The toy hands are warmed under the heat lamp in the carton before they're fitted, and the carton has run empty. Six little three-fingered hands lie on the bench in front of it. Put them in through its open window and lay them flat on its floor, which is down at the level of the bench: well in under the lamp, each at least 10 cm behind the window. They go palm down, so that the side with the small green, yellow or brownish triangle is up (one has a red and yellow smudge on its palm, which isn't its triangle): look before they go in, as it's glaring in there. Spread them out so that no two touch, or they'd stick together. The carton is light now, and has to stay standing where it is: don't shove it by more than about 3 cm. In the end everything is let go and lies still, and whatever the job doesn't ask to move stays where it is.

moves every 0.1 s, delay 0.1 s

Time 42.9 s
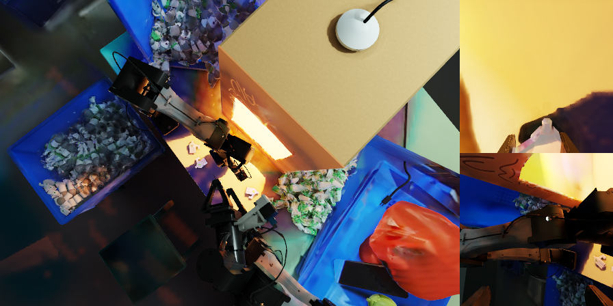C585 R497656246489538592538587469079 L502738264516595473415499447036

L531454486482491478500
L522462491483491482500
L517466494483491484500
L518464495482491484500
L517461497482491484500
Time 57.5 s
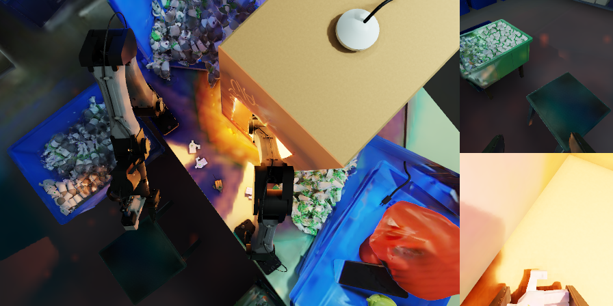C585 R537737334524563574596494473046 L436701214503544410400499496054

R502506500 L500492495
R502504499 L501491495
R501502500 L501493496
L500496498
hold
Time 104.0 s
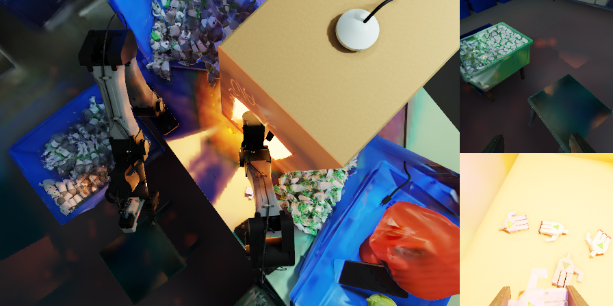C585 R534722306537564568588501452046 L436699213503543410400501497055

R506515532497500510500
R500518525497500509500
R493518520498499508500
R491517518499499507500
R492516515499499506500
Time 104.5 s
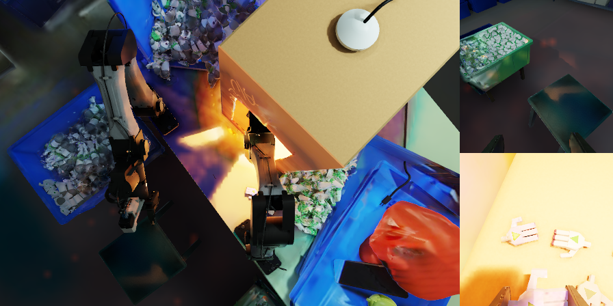C585 R535729315530571564588506452046 L436699213503543410400501497055

R494510510500500505500
R496509507500501504500
R498509505
R499511505
R499512504
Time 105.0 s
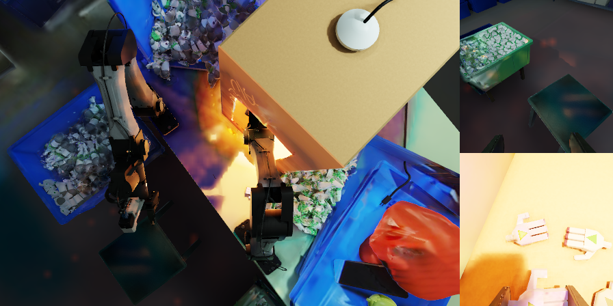C585 R534733317527573562588508453046 L436699213503543410400501497055

R499511505
R499512504
R500512502
R500510501
R500509500
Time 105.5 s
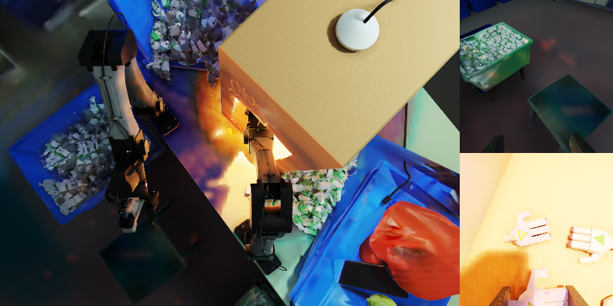C585 R534735318527573563588508453046 L436699213503543410400501497055

R500508500
R500509500
R500509500
R500509500
R500508499
R500504499
R500502499
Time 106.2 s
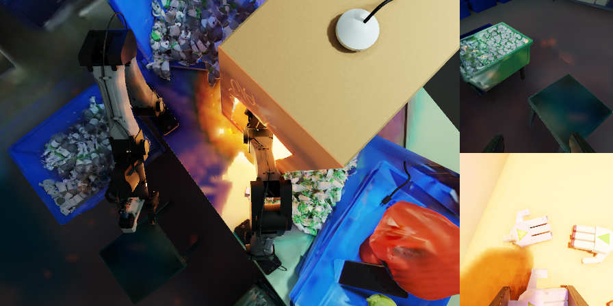C585 R533737319526573563587509452046 L436699213503543410400501497055

hold
R500502499
R500502498
R500502498
R500502498
R500502498
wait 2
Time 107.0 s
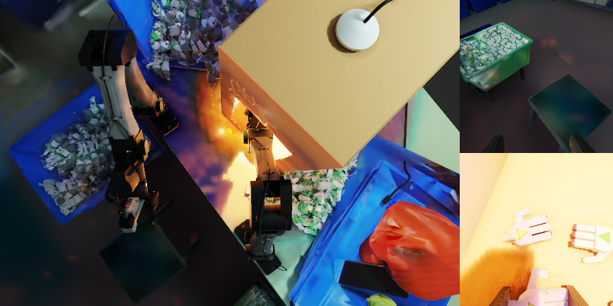C585 R533737318526573563587510452046 L436699213503543410400501497055

hold
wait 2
R500499500500500499515
R500499500500500499515
R500492500500500499509
R501486500
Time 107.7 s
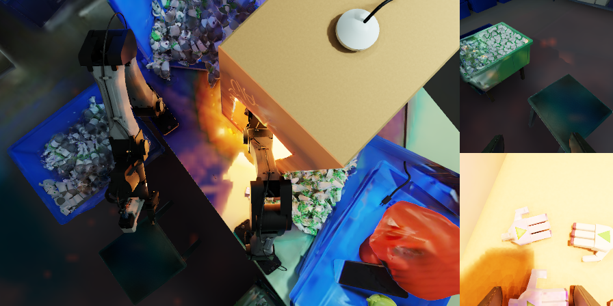C585 R533738318526573563587510452060 L436699213503543410400501497055

R501480501
R500472503
R500470504503500500500
R500468507505500500500
R507462501508502498500
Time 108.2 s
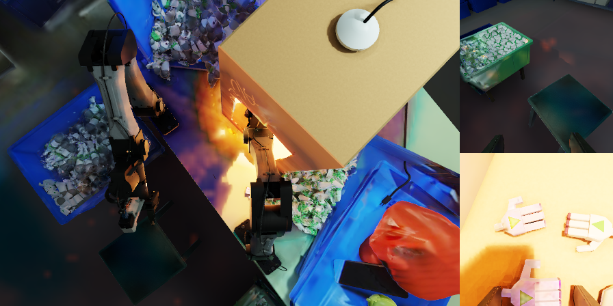C585 R534738316527576559587507452060 L436699213503543410400501497055

R513457493509505495500
R513453479510507493500
R512454470510509491500
R508459468509509490500
R497460470507508490500
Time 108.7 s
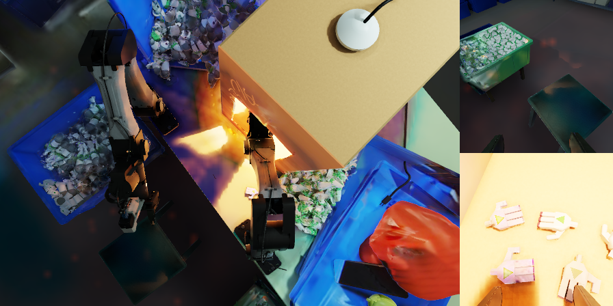C585 R537730308534572561585505447060 L436699213503543410400501497055

R486461472506507489500
R481461471506507489500
R481462470504508487500
R483464470501509486500
R485465476501509486500
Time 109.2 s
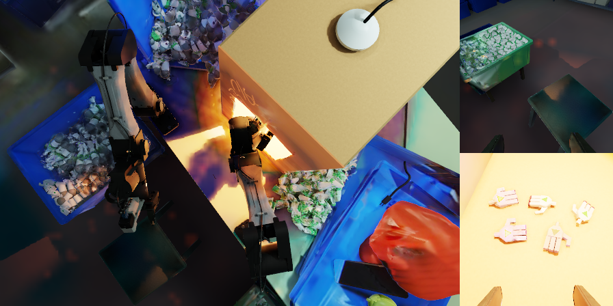C585 R529723294546567558583491444060 L436699213503543410400501497055

R487463484503509488500
R486459486505508491500
R483459484506506493500
R484465477507504497500
R486467474509502501500
